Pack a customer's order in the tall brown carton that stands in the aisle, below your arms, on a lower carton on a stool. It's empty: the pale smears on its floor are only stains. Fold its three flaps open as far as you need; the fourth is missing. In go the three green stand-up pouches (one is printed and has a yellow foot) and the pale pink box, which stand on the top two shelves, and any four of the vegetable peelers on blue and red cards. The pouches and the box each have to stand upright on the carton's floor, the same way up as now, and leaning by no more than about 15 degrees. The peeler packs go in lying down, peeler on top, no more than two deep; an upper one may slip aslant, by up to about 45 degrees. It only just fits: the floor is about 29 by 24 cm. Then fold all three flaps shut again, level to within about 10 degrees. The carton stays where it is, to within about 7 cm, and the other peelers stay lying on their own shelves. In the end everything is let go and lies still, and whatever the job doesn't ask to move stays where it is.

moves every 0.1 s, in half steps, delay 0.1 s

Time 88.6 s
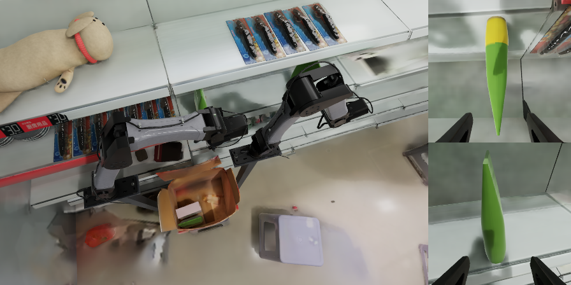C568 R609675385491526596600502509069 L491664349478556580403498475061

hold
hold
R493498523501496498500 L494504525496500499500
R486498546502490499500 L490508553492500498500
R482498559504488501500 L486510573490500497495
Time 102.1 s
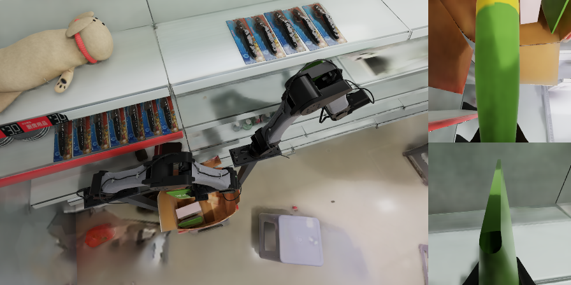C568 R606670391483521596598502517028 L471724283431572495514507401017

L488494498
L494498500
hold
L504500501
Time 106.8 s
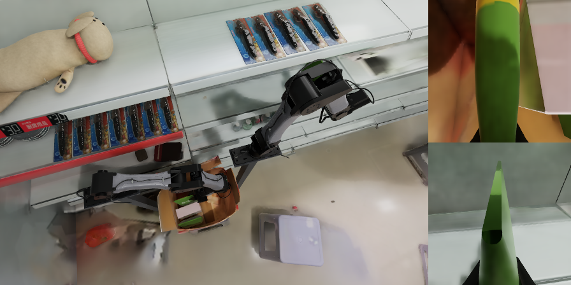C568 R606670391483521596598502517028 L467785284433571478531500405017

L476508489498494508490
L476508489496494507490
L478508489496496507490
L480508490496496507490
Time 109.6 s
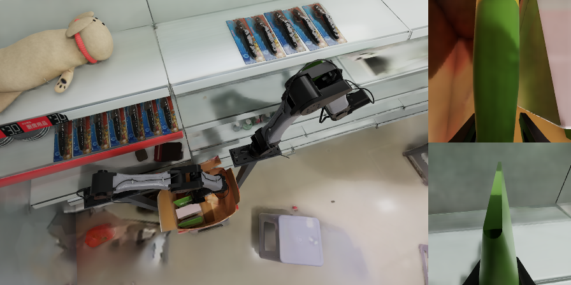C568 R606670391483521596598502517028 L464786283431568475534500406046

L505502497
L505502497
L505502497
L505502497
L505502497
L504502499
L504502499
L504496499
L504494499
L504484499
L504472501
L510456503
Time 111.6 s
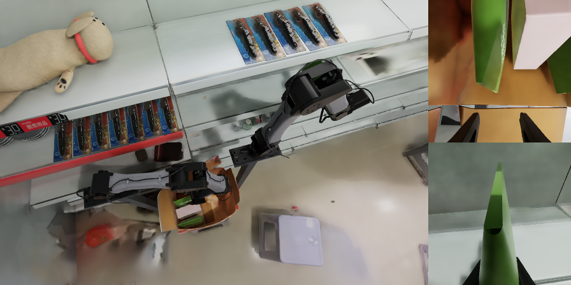C568 R606670391483522596598502517028 L466764281429569483526503404046

R491496487502500488490 L514422523511520491500
R482490476505502476490 L510418522509514492500
R474484467507502469490 L504410522508508494500
R465478458509504457490 L507406519511494491500
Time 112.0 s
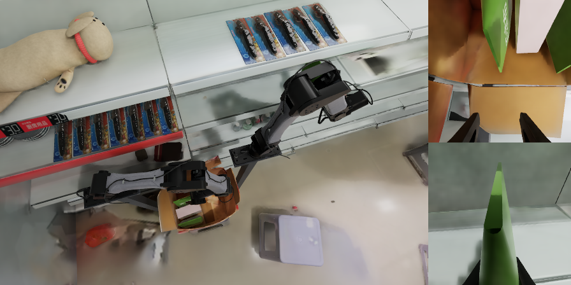C568 R603670389484522596599498517028 L466752281430571488522505403046

R461476457512502447490 L503406518516478490500
R446484459512498441490 L497408516517464491500
R440488465511496436490 L495412515520456489500
R429494472509492434490 L497416516519448487500
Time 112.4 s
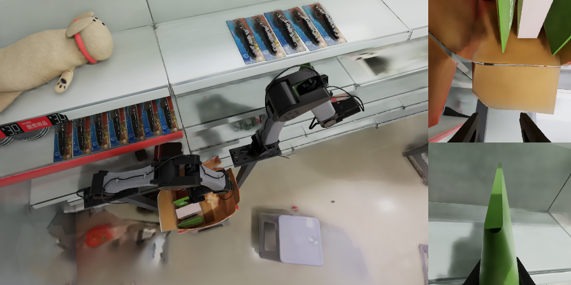C568 R595668382490521597595475515028 L465738282434574485533511406046

R423500477508490433490 L498416514517446486500
R423504485505488435490 L498418512515444486500
R421510493502486438490 L498420512515442486500
R418516500497484441490 L494420513515442486500
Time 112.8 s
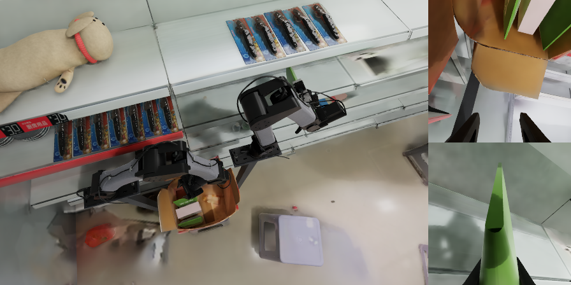C568 R583668379491520598584450518028 L464727284441578477553515417046

R416522508494482444490 L494420513515442486500
R417524513490480451490 L492422514513444485500
R418526515487480454490 L492426514513446485500
R447522511487488467490 L495448511510458488500
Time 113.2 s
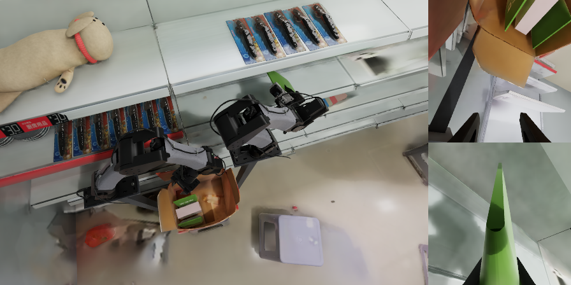C568 R566669381483524596561427529028 L462713285455583467577516438046

R450522508483490472490 L493454510509462490500
R448522507481492473490 L491454510509462490500
R443520508481490473490 L486456511509462490500
R439516500483488474490 L490452514510462488500
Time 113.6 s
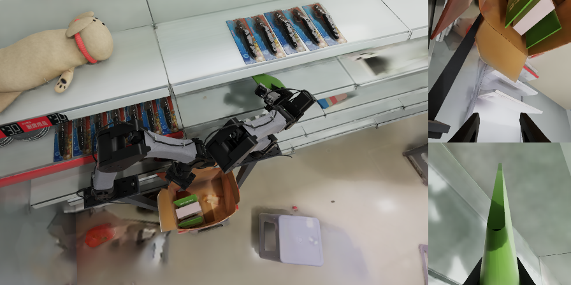C568 R553669382475532591546421540028 L460706286464586463587516453046

R443516495480492477490 L490454514510462488500
R438512492480492475490 L488456513510462488500
R438504485484492476490 L485456514510462488500
R445496481486494477490 L485456514510462488500
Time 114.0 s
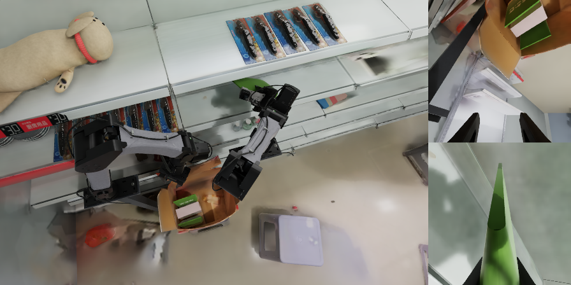C568 R537673380464543583530421553028 L458699287474589462594514469046

R453488482490498478490 L484458512510462488500
R478480491495504482490 L486470511507470492500
R480474490500504487490 L484472510507470492500
R477470487503504489490 L483470509506470493500
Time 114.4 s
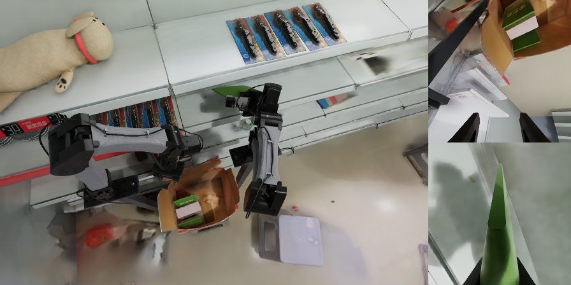C568 R526676374458552574518424563028 L457693289484591463598510484046

R460464480505496489490 L478466510507466492500
R468458488509498492490 L484470510507472492500
R478454491509504498490 L479472508506472493500
R476452491508506502490 L474472509504470495500
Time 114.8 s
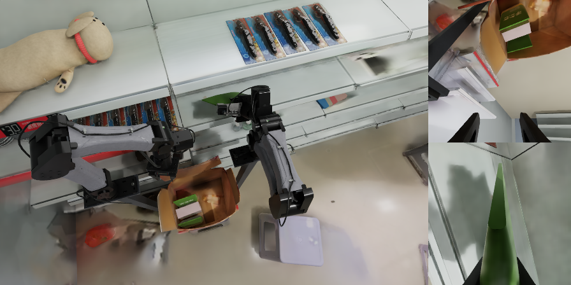C568 R516677366450557565506427568028 L455688290493593464600506497046

R460446482508500507490 L470468510506466493500
R469442493510504507490 L474474509504472495500
R475440494507510512490 L475474507506472495500
R475434494503514518490 L473476506504470495500
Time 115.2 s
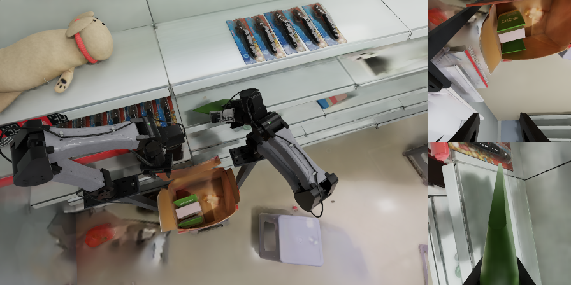C568 R508676358441559555497430572028 L452683291501594466599503511046

R459430483500508521490 L470472510506466493500
R468434495501512519490 L475478507506472493500
R470436497496518520490 L477480508506472493500
R466432496494522521490 L474482509506470495500
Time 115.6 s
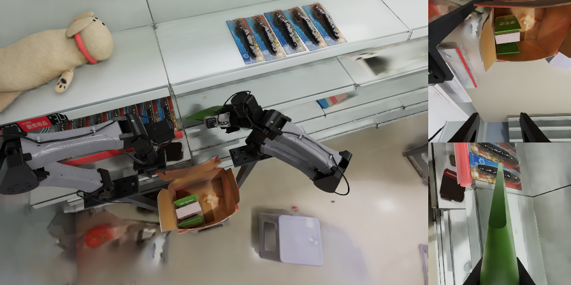C568 R501674349435561545493436577028 L450679292509595470597498524046

R453426484489518524490 L471478514506464493500
R461428497494520525490 L476482511506472493500
R460430501492528525490 L474484511506472493500
R452432492491530524490 L473486513506472493500
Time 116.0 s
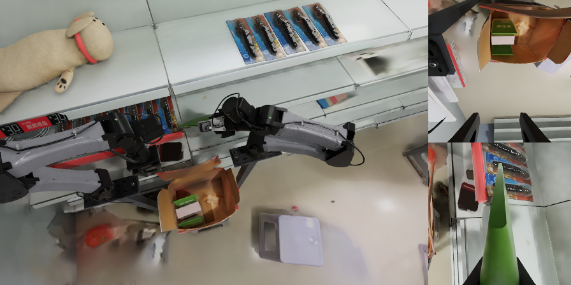C568 R495672341433565535491445583028 L447675293516595474593494537046

R439430475486526525490 L470482516506466493500
R447432490490528526490 L477486514506474493500
R445440496491536529490 L477486514506472493500
R436444489493540529490 L476488516508470494500
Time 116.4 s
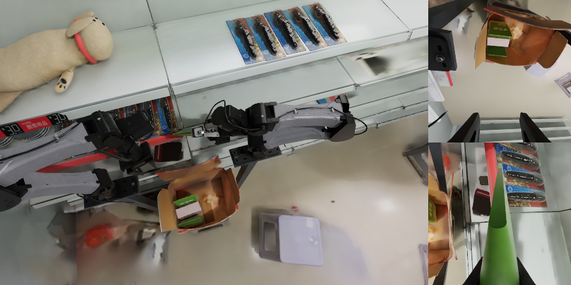C568 R490671332435570528489454588028 L443671295523595478587490549046

R423448472491538529490 L471484519509466492500
R431444486493536531490 L476488516508474494500
R430452491495542536490 L475490520509472497500
R428462489497544537490 L475490522509472497500
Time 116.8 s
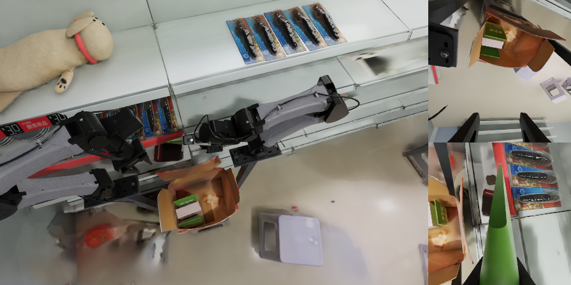C568 R484674324439574527493461592028 L440668296529594484579486560046

R418476473498544533490 L473486527512466495500
R427470484498540533490 L478490525512472495500
R426474488501544538490 L477488527514472496500
R420474488505546545490 L476486530514470496500
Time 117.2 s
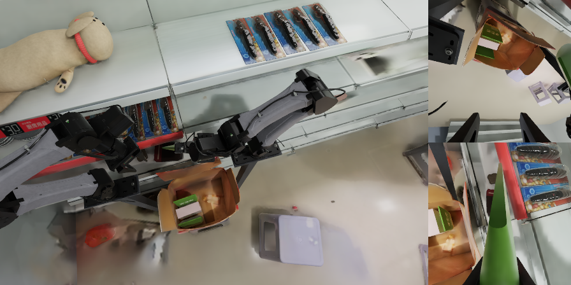C568 R479679317442576531502464593028 L437665297534594489570483570046

R413490478508546542490 L473482536516466494500
R424482488509540540490 L478484533516474496500
R420478488510540549490 L486488527515484498500
R414478487513540554490 L492492525515490500500
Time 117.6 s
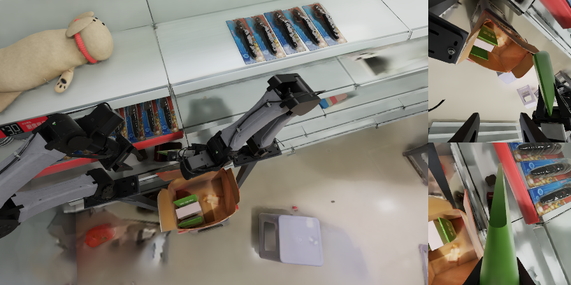C568 R472686312443573538515464592028 L434664299536593494560482578046

R406492478515542555490 L495492524515494498500
R426480490515536548490 L497492524515494498500
R424468490512534556490 L497492524515494498500
R426462490514534558490 L497492524515494498500
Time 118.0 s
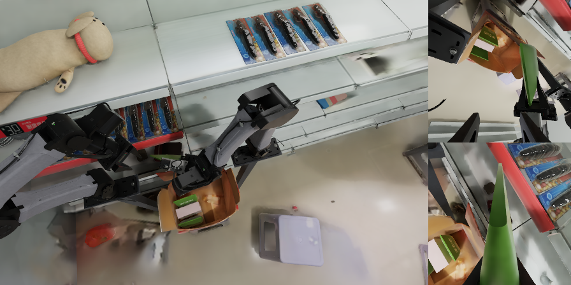C568 R464692306441567545528465589028 L434664299536593495560482578046

R424468488516532557490 L499492523515496498500
R437468494516528551490 L502494520511498497500
R446460500517526549490 L506494516509498497500
R451454504517526547490 L505494512505500497500
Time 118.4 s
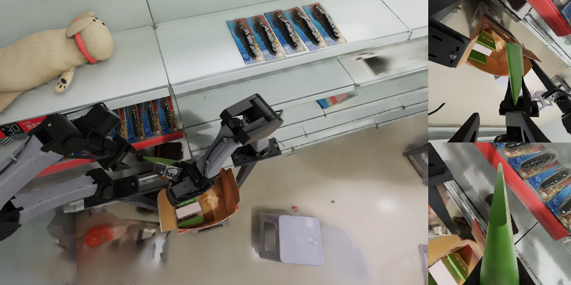C568 R456695302437559549538469587028 L432663300535594499558479579046

R453454503518524545490 L506496508
R461456503519522541490 L505498504
R467458507518522539490
R469458507518522537490
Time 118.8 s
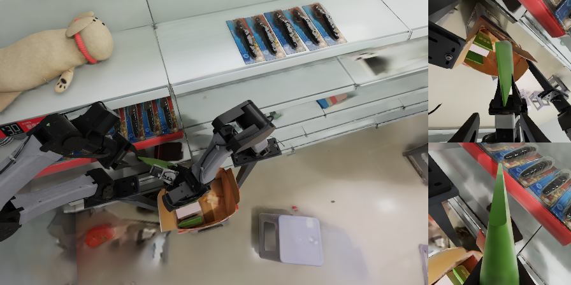C568 R452695300434554552544472585028 L433663302536593501557477579046

R469458507518522537490
R470458508518520537490
R476458510519520533490
R483458514518518530490
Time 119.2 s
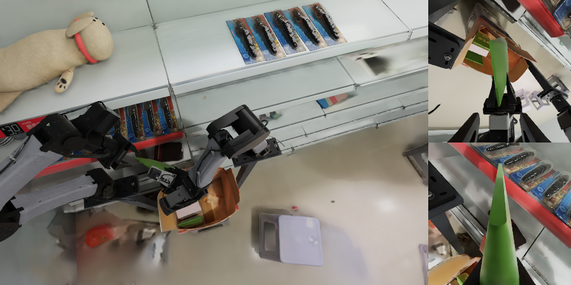C568 R449695298433550554548475584028 L433662302536593501557477579046

R485458514519518529490
R488460517519516527490
R490460518520516525490
R491462516520516525490
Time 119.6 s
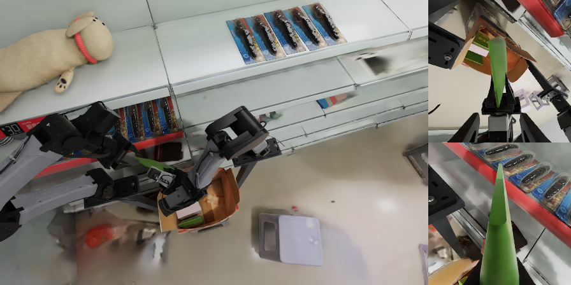C568 R448694298432548555550476583028 L433662302536593501557477579046

R493462517518514522490
R494464519517514520490
R498468520516512515490
R500474521515510511490
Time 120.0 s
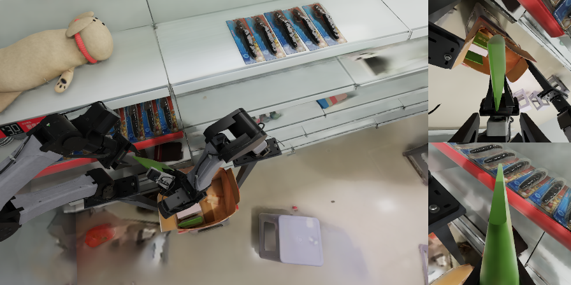C568 R447692298431544557553477582028 L433662302536593501557477579046

R503480518512508508490
R504486514509506505490
R503492509508504502490
R504496507
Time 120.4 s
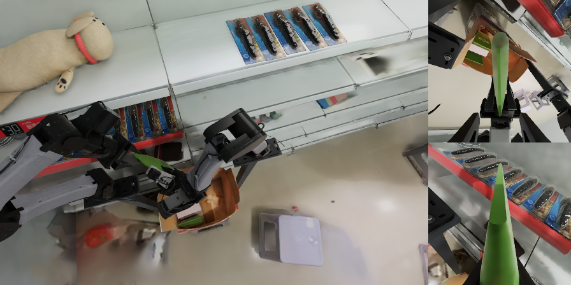C568 R447690300431537562557475578028 L433662302536593501557477579046

R503500505
hold
R502504501
R502504501
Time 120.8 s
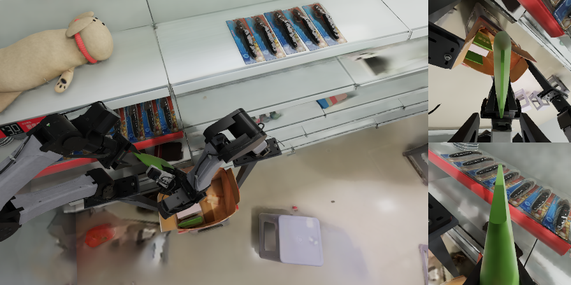C568 R447689300431536563558475578028 L433662302536593501557477578046

hold
R502504501
R502504501
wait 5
L503522505
L508544509502500499500
L515556513
L521550519506500493500
L523526520509500492500
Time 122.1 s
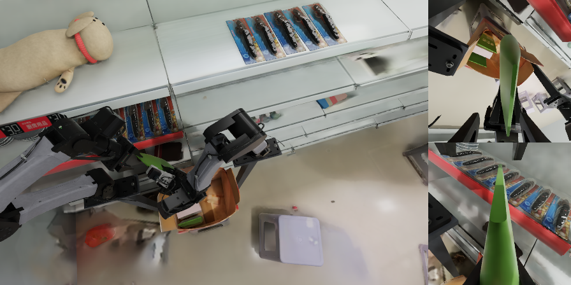C568 R447689300431536563558475578028 L433672301534594498559480578046

L523520520509498492500
L524518516506498493500
L521522513504498495500
L515514511503496497500
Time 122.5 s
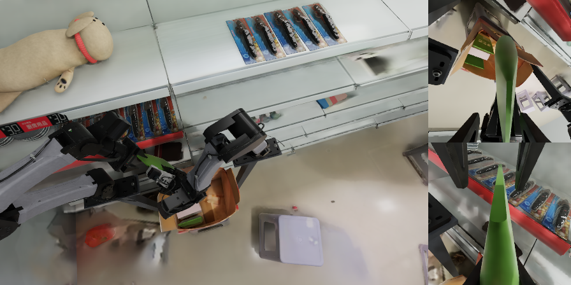C568 R447689300431536563557474578028 L435676302536593500560477577046

L515510511503494497494
L514510508503494497494
L512514508502494499500
L512516510502494499500
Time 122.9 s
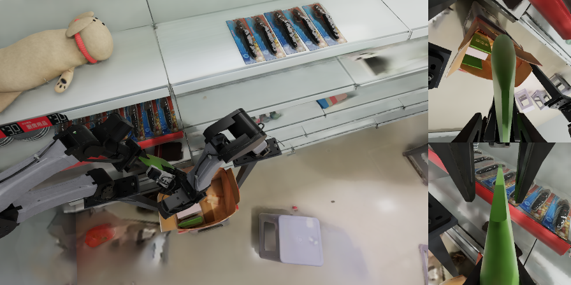C568 R447689300431536563557474578028 L437678303537593501560475576041

L512516510502494499500
L510512509502494499500
L508506509500494500491
L505502510500494500491
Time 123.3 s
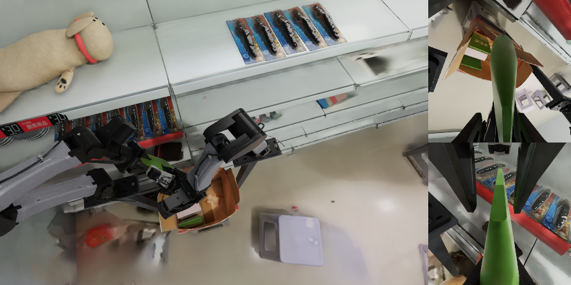C568 R447689300431537563557474578028 L438680303538592501560475576037

L504500507500494500495
L504498507502494501500
L504498507502494501500
L504498507
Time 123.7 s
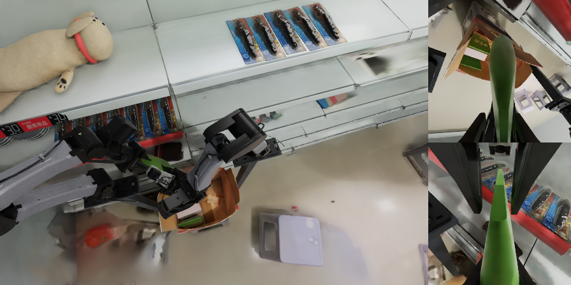C568 R447689300431537563557474578028 L438680303538593502559475577032

L503498505500496500490
L503498503500498500490
L501498502501500498495
hold
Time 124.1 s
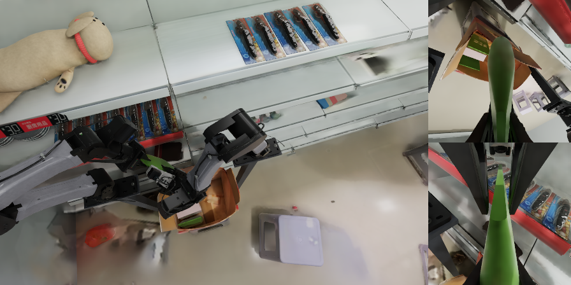C568 R447689300431537563557474578028 L438680304537593502558475578023

hold
hold
L501498498500500500478
L501498498500500500478
L501498498500500500488
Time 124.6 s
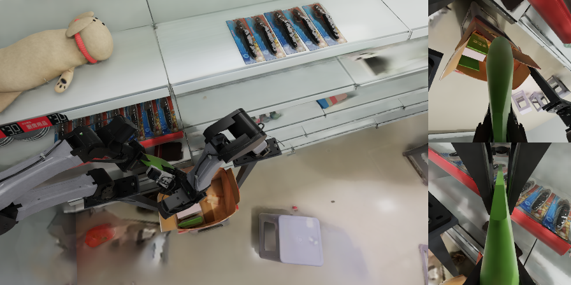C568 R447689300431537563557474578028 L438680304537593502558475578010

L498500499500500500491
L498500499500500500491
L499500498500500500491
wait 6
R500500500500500500528
R500500500500500500528
R500500500500500500524
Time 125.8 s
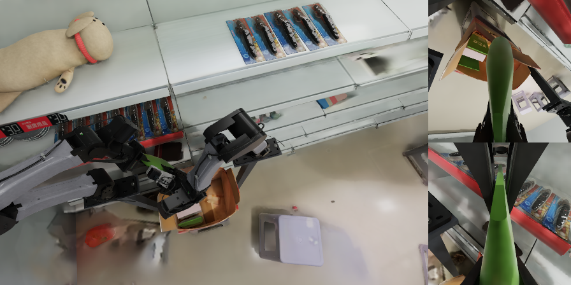C568 R447689300431537563557474578054 L438680304537593503558475578010

hold
hold
hold
R500500500500500500505
R500500500500500500505
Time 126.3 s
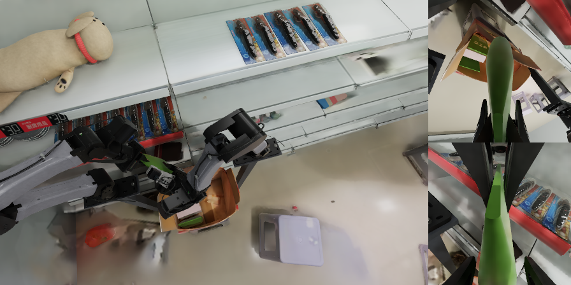C568 R447689300431537563557474578057 L438680304536593503558475578010

hold
hold
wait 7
R522494484
R544488465
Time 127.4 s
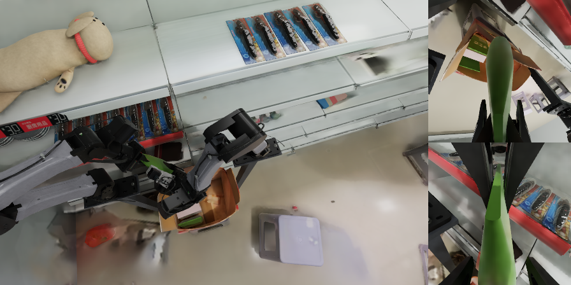C568 R447689300431537563557474578059 L438680304536593503558475578010

R563478450
R566468447496502501500
R561448485489506495500
R557434526485510487500
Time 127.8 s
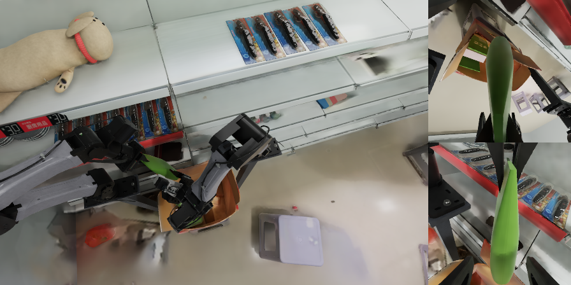C568 R456688290430538560554473580059 L438680304536593503558475578010

R553422547480510483500
R546418554476510482500
R547430560477510479500
R547442564478508475500
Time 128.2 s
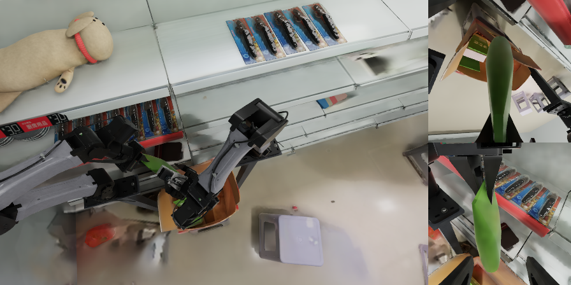C568 R462674296433546559557480580059 L438680304537593503558475578010

R540462548484506476500
R539460545482504478500
R539454545482502476500
R539438551477502479500
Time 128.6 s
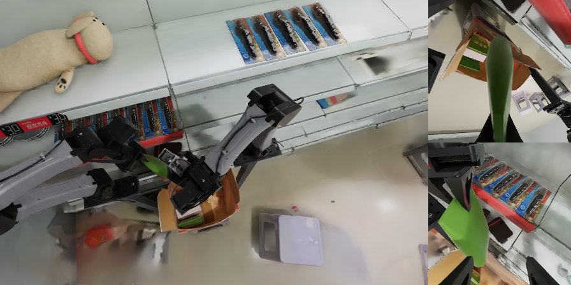C568 R466668304440555558558481579059 L438680304537593502558475578010

R531442536480500483500
R530440532479498485500 L506498493501512502491
R534442533479496485500 L509498484503522503491
R539432543476498484500 L511498478505530506491
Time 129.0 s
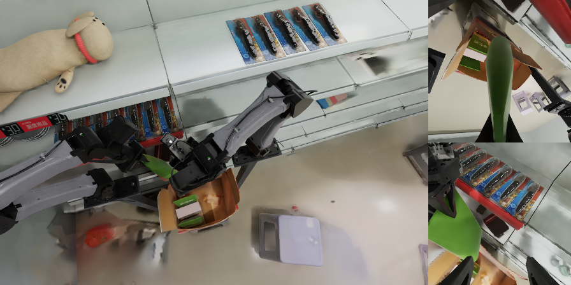C568 R470659311444563554560485579059 L439680302537593501560475576010

R533440531478498489500 L508498486505524506491
R535440529478496489500 L506498487505526506491
R541444531478494489500 L506496487506530508491
R544432540476496491500 L509494484508536509491
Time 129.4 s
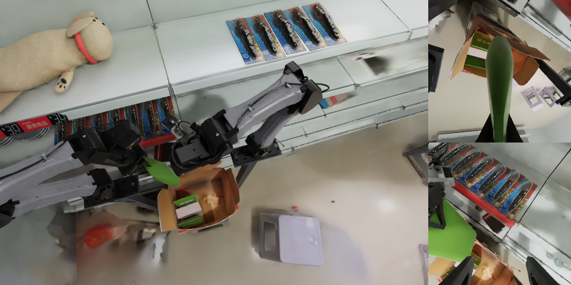C568 R474650318447569550561490578059 L440681299536593497570475567010

R538440528478496496500 L507492490508530507491
R541442525478494496500 L508490494508528507491
R544446526478494496500 L507486496508530507491
R550434536475496499500 L511488493510536507491
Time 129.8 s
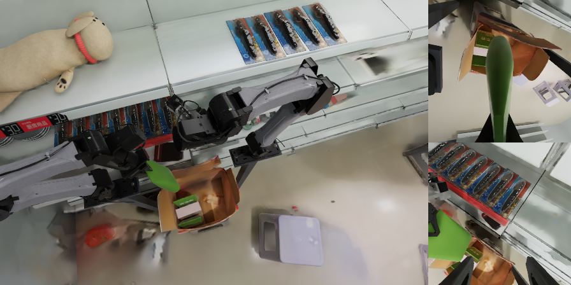C568 R478642325449573546563495577059 L442682296533594493579476556010

R541442523479494502500 L507488498508528507491
R544444522480494502500 L507490498510530507491
R546446522480494502500 L509490498510532507491
R550436534479498506500 L510492495510536507491
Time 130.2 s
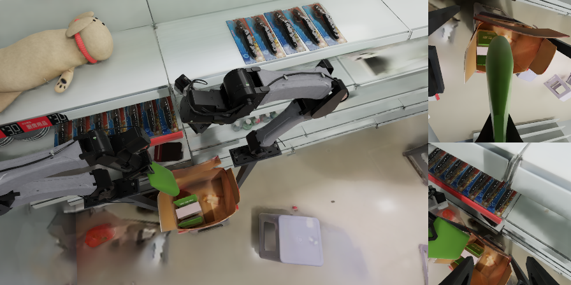C568 R484634332451576542566501575059 L444682293530595489587477544010

R542446521481494507500 L506492502510528507491
R544448520485494508500 L508494502510530507491
R546452522488496507500 L510494503510532507491
R550444536487502509500 L514496502510538507491
